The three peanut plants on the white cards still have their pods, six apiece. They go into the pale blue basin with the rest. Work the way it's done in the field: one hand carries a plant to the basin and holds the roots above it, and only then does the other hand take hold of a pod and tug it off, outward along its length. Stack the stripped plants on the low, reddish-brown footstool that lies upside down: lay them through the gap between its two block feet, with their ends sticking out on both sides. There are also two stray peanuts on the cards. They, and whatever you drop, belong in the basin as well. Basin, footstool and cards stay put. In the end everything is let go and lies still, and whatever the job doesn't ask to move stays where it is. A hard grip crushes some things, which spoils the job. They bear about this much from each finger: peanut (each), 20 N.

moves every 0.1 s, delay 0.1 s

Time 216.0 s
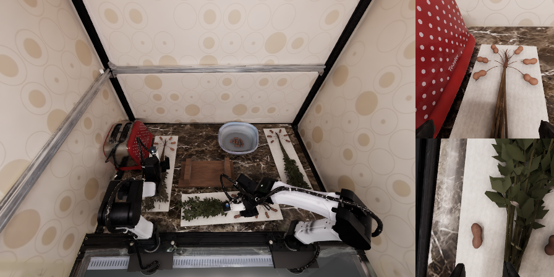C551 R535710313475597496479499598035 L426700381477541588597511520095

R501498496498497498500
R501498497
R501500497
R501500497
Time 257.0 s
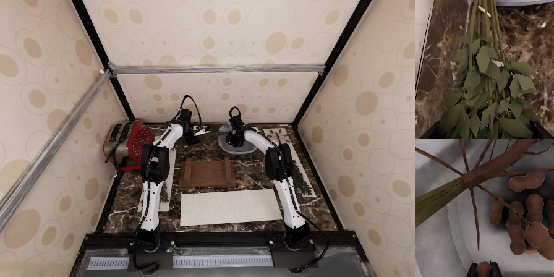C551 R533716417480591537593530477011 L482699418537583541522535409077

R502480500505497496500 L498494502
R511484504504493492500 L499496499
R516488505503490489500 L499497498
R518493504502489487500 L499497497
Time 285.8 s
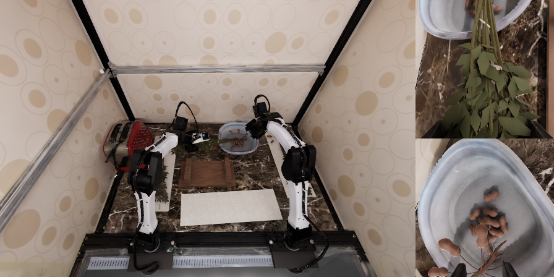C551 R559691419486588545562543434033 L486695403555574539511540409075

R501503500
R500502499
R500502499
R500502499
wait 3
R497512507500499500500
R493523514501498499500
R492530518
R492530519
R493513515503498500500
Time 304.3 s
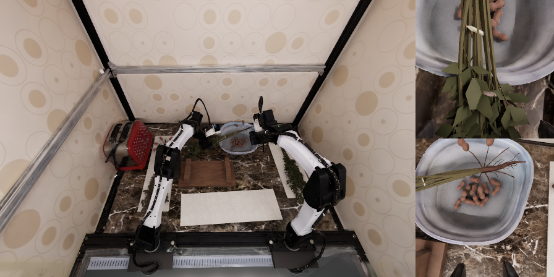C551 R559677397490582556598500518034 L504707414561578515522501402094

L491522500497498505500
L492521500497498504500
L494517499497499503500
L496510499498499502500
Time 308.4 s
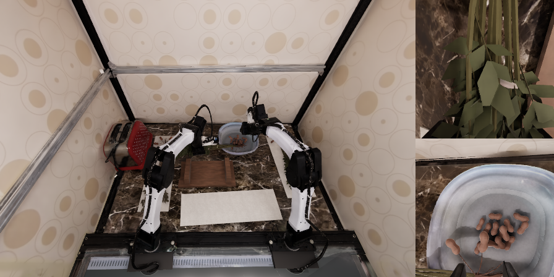C551 R548684420474577558596524512034 L486702400512594531514530406074

R497493509502501507500 L505484515510501500490
R500495505501500504500 L505483513510501500490
R502499503 L505483513509501500490
R503500503 L505484511508501499490
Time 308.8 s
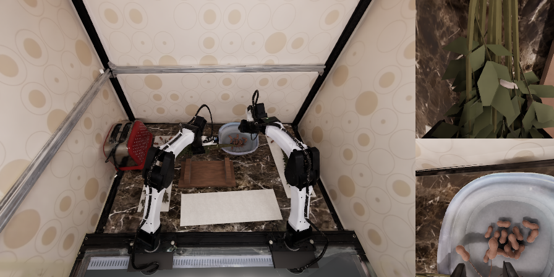C551 R546683422470575560595529511034 L486702401511593534513533407074

R503500503 L504487508506500499490
R503500503 L502491506504500499490
R502500502 L501496503
hold
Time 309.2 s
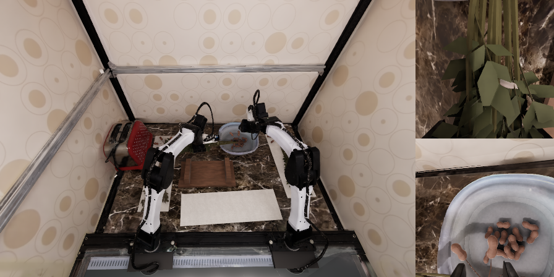C551 R547683423469574560595530511034 L487698403512591540513539409074

hold
hold
hold
R499512499497500499500
R498523499495499499500
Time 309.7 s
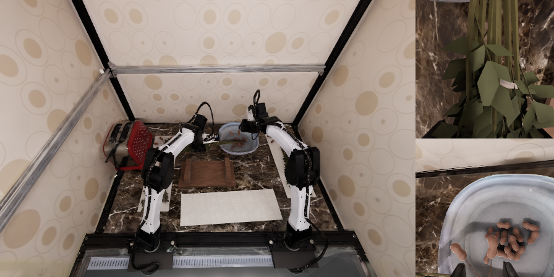C551 R547683423469574559594531511034 L487698404512591540513539409074

R496536501493499498500
R493545503491498498500
R492538507494499499500
R492527509497499499500
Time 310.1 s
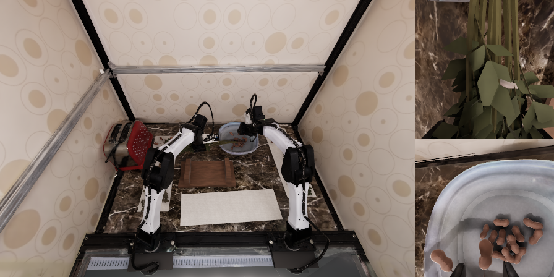C551 R546694424470578554595530510034 L487698404512591540513539409074

R494511505
R496499503
R497495501
R497496499
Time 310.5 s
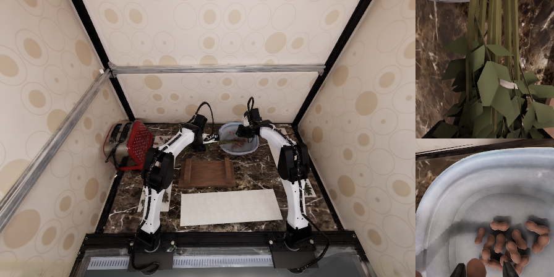C551 R545700426470580552595530509034 L487698404512591540513539409074

R497496499
R497496498
R497497498
R498497498
R498497498
R498497499
R499497499
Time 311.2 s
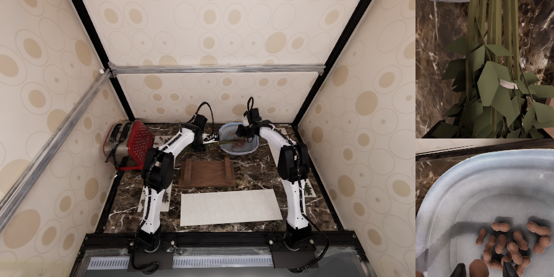C551 R545700426470580552595530510034 L487698404512591540513539409074

R500497499
R501497499
R501497500
R501497500
R501497500
R501497499
R501497499
R501498499
R501498499
R501498499
R501498499
R501498499
R501498500
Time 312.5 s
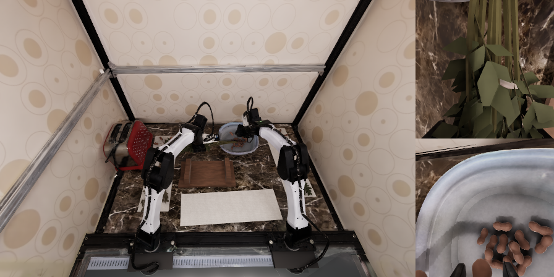C551 R544699426469580552595530510034 L487698404512591540513539409074

hold
hold
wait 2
R500501501499500500495
R500501501499501501495
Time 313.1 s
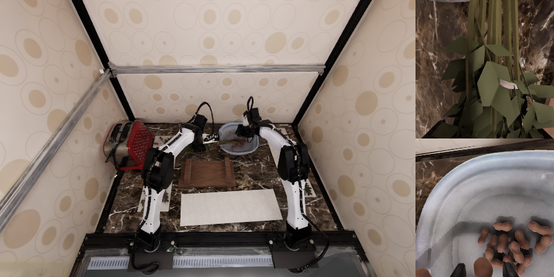C551 R545699426469579552595530510033 L487698404512591540513539409074

R499501502500501501494
R499501504500501501494
R499501504500500500494
R499501504500500500494
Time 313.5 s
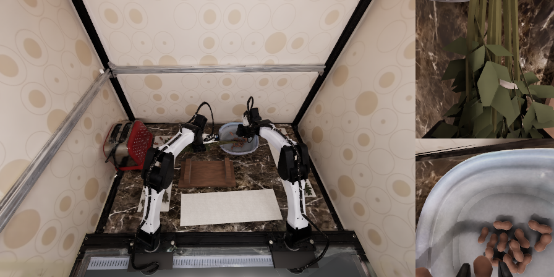C551 R545698426469580552595530509025 L487698404512591540513539409074

R500503503500500500494
R500507501499500500494
R500508501499500500494
R500508501499500500494
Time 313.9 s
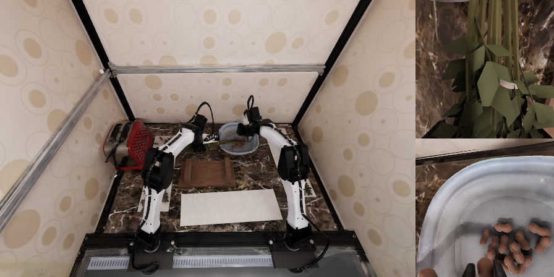C551 R544697426469579553595530510016 L487698404512591540513539409074

R500508500499500500495
R499507500
R499505507
R499501514
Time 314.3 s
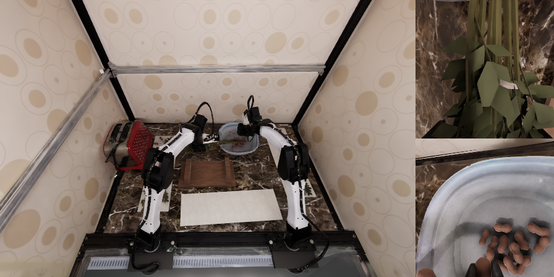C551 R545697427470579553595530509013 L487698404512591540513539409074

R500498520
R501496521
R502496516 L502502497498502500490
R503497513 L503502495497503500490
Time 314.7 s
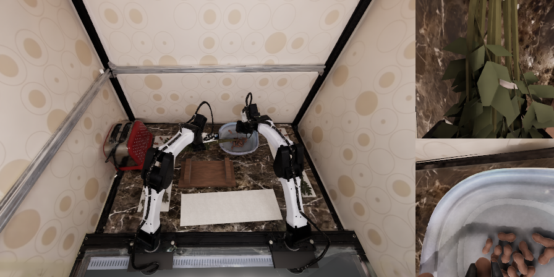C551 R543696432469579552595531510013 L486698405510590542515541410074

R504513509500499499500 L503501497
R504531508500498499500 L502499502
R504554511500496499500 L501498505
R504569516502495499500 L500498505
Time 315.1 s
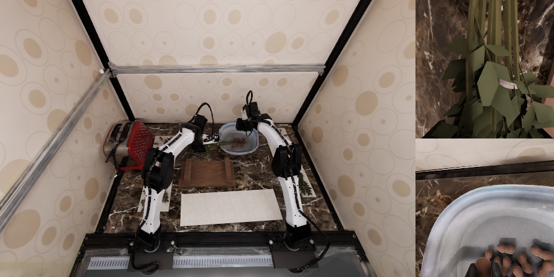C551 R543697435468578554594531510013 L487699402511591539512538408074

R503563516503494500500 L500499505
R502550515504495500500 L500500503
R499524511505495501500 L500501503
R498505509506496501500 L499501503
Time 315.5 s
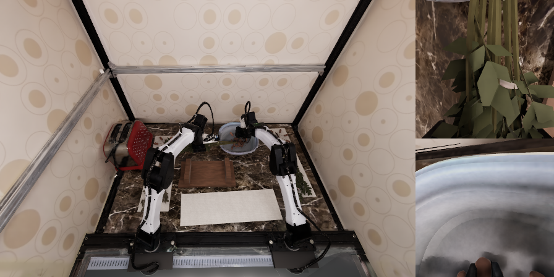C551 R545716438467579552594531512013 L487698403512591540512538408074

R498500506504497500500 L499502503
R499502502502498500500 L499502502
R500504501 L499502502
R500504501 L499502501
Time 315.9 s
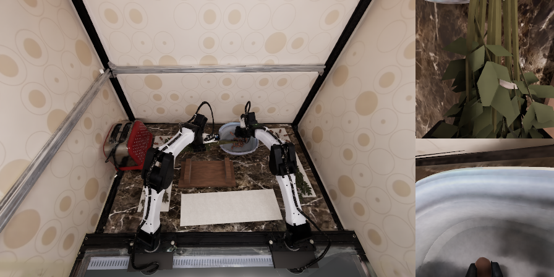C551 R544716440466577555594531515013 L487697404512591540512539409074

R500504500 L499503500
R501505499 L499502500
R501506498
R502505498
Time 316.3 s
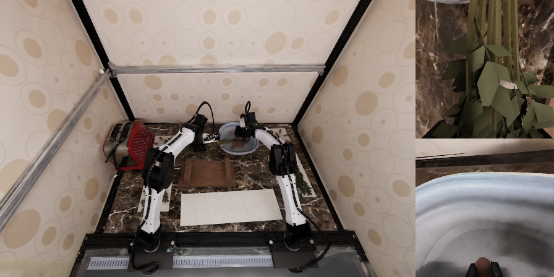C551 R544716441465576555594531516013 L487698404512591540513539409074

R501503499
hold
hold
hold
R504492493500500500522
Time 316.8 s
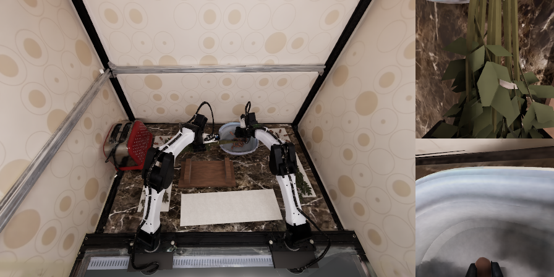C551 R545717440465576555594531516013 L487698404512591540513539409074

R508483486500500500522
R517458471501499499512
R500500500500500500500
R500500500
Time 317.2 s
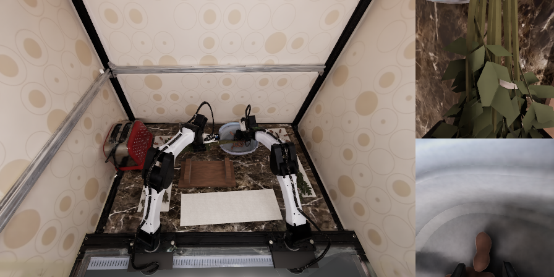C551 R546720435466579551594531516034 L487698404512591540513539409074

R495503511
R499506500
R499498499
R499498499
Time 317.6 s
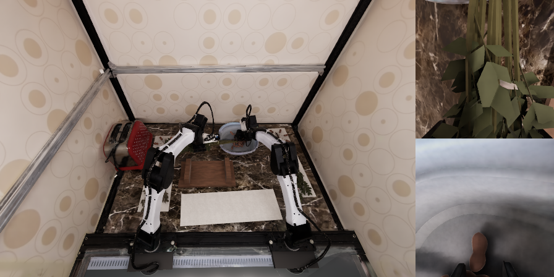C551 R546721437466578552594531516034 L487698404512591540513539409074

R499486499
R499475499
R502455495502496497500
R505436493505492494500
R509414486509484488500
R511391482514477485500
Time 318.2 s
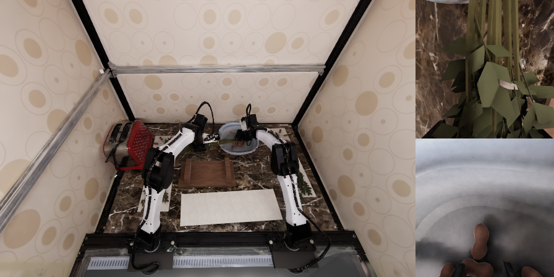C551 R547718435466581548594528519034 L487698404512591540513539409074

R511384480517474483500
R510392476517474482500
R492425465514474481500
R474457455511474480500
